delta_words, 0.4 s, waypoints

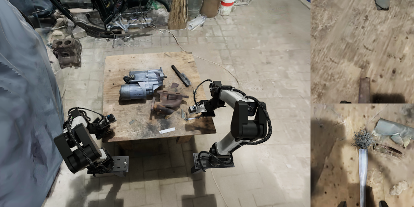R 265 864 402, -37 93 -7, -21 -1 98, 32. L -252 881 325, 49 81 31, 51 2 -86, 28. Camera 900, 1 87 49, 100 -1 0

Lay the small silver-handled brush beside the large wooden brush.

R left 6 down 22 near 5 tipnear 2 cw 1 tipleft 2 close 1 L left 12 up 31 near 16 tipnear 1 cw 1 tipright 1
